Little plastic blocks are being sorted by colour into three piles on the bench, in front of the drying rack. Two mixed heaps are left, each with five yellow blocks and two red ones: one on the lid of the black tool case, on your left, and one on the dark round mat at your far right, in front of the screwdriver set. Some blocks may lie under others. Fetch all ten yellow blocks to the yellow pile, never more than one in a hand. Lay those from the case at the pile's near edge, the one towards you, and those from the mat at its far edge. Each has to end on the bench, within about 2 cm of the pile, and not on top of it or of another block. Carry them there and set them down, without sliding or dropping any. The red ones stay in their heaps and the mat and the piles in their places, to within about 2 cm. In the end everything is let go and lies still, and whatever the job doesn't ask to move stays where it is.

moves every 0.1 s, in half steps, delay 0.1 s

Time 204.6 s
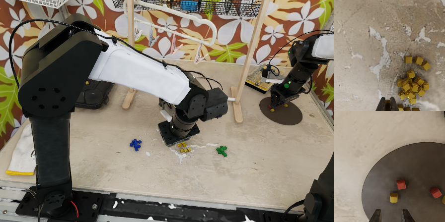C546 R609632387495599512589499545023 L511631344488594531591497542007

R503520502 L502528497
R504520505 L500528496
R503516502 L502522497
R502510504 L502518497
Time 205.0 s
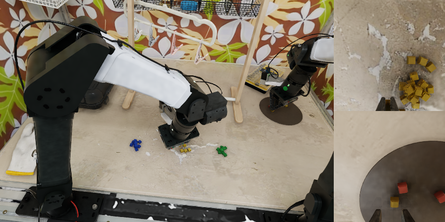C546 R609634387495599511589499545023 L511634344488594530591498542007

R503506502 L502512497
R503504502 L502512497
R502504501 L500510496
R502506501 L499510497
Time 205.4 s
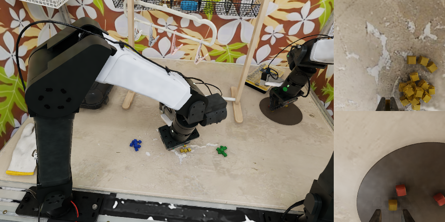C546 R609635387495599512589499545023 L512635344488594531591498542007

R500504500 L499510497
R500506500 L499512497
R500506500 L499514497
R500508500 L501512498
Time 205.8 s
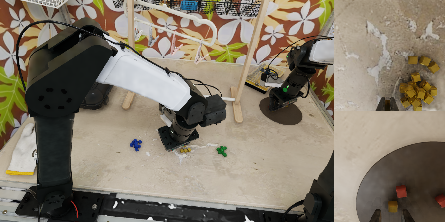C546 R609636387495599511589499545023 L511636344488594531591498542007

R500510500 L501512498
R500508500 L503510499
R500506500 L501508498
L501506498
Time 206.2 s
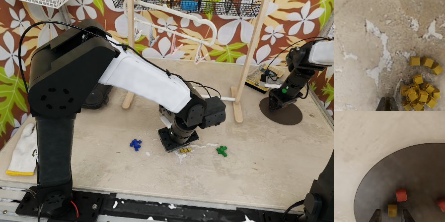C546 R609637387495599512589499545023 L511637344488594531591498542007

L501504498
L501504498
hold
hold
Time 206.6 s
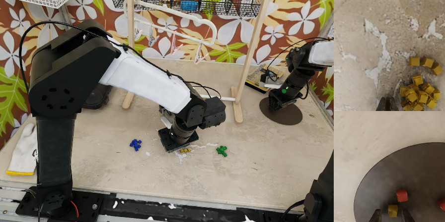C546 R609637387495599512589499545023 L512637344489594531591497542007

hold
hold
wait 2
R500500500500498500482 L501500498497500501508
R500500500500498500482 L501500498499500502508
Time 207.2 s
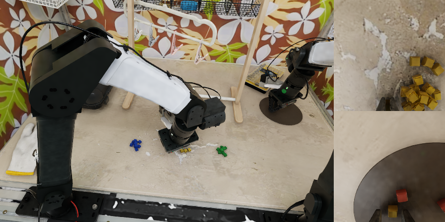C546 R609637387495599512589499545018 L512638344489594531591497542007

R501492503500500500493 L502492501500500500505
R501484505 L502482504
R501468510 L503466506
R502454513 L507450508
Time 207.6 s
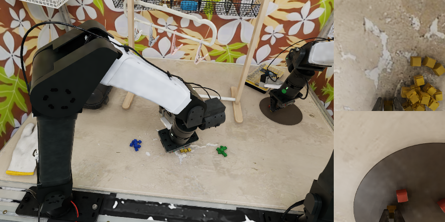C546 R609637387495599512589499545007 L511638344488595530591498542014

R502436508 L508432509
R500430500 L503420506
R489428475499494502500 L485412503499494497500
R479426456499488502500 L469404501499488497500
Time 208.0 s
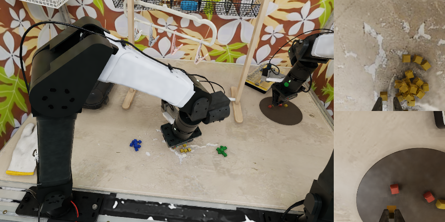C546 R609631389495599512589499545007 L513632344487595530591499542014

R470432435502480501500 L446412502498476496510
R464442422503476499500 L429426503498466496510
R458460416503478499500 L412446510497462498506
R452472419503478499500 L405458508497464498500
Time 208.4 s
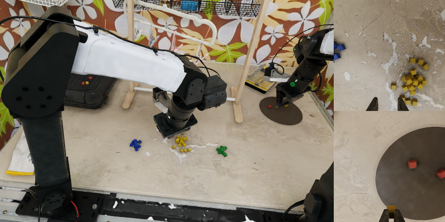C546 R607625379493599510586501551007 L507622345486595528586497551023

R447476424505478499500 L401468508497468498500
R461474455510484499500 L427474502497478498500
R460474461512486500500 L433470508499478497500
R454476460512486500500 L431466511499478497500
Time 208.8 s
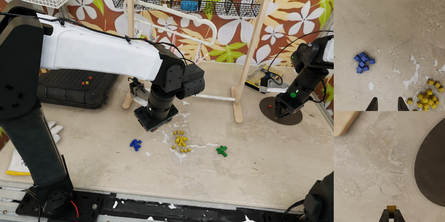C546 R600625366492600506581503558007 L495619346482595524577498563024

R441480441509484500500 L417464517499474497500
R453476457509488500500 L431466511499480497500
R451478465509488500500 L436468512499482497500
R445484464509490500500 L432470514497482498500
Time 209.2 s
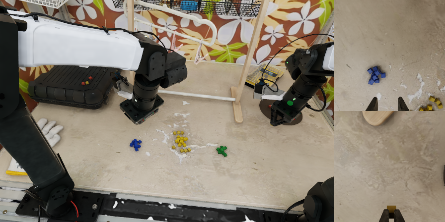C546 R593624357492599507576501565007 L484615350480596522568497573024

R430490449507488499500 L418468522497476498500
R447486463507494499500 L434470515498484499500
R448484475509496500500 L440472516498486499500
R440488480507496499500 L439472523498486499500
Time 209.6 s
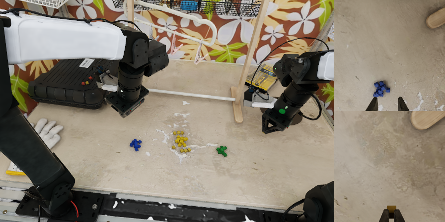C546 R583624350491599507570502572007 L474612354478596518558498582024

R423494470507492499500 L427468532499480497500
R441490478507496499500 L444468526500486496500
R444490489507500499500 L452466532503488495500
R439490498507500499500 L450466539503486495500
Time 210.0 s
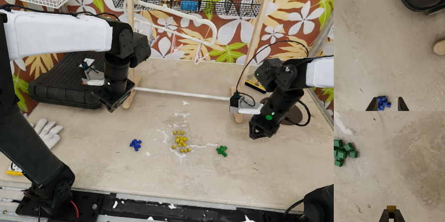C546 R572626345489599506564502577007 L464611358476596514548500588024

R420494496507496499500 L440466549503482495500
R437494501507496499500 L452474540502486497500
R438494513507500499500 L457482540499488497500
R431490525509498500500 L456484544498486496500
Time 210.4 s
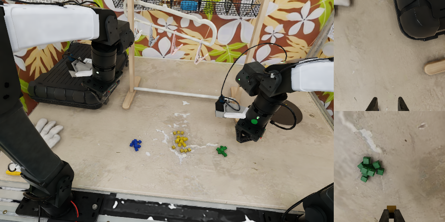C546 R562627342489599504559503580007 L456608365477596513538497592024

R412490528509494500500 L446480559499480497500
R431488525509496500500 L456482544499486497500
R434486531509498500500 L461484544499486497500
R431484537509498500500 L459484548499484497500
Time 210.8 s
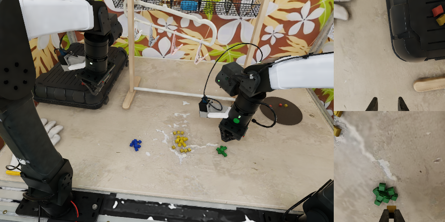C546 R550628344489599504555503584007 L449607373476597509528498596024

R413486540509494500500 L450484564500480496500
R433486529508496502500 L460486546501484498500
R437484531506496501500 L464486546499484497500
R439482534506494501500 L466486547499484497500
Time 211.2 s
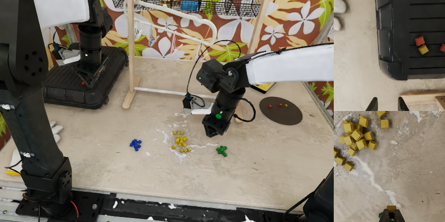C546 R540629348489599504551502586007 L443607382477597507518497598024

R430482538506492501500 L462486559500480496500
R441486526505492499500 L463490545499480497500
R457490519504494498500 L471496532499484497500
R466492515504494498500 L478498522499488497500
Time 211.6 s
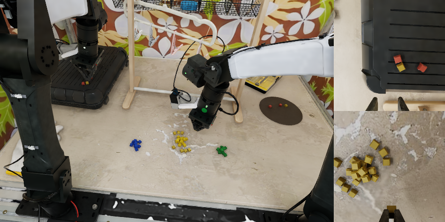C546 R530628354487599505547501588007 L438607392477597505510497599024

R470494515504494498500 L481500521499488497500
R474494513504494498500 L481500521501490498500
R477492512504494498500 L483498518501490498500
R479490509504492498500 L484496512501492498500
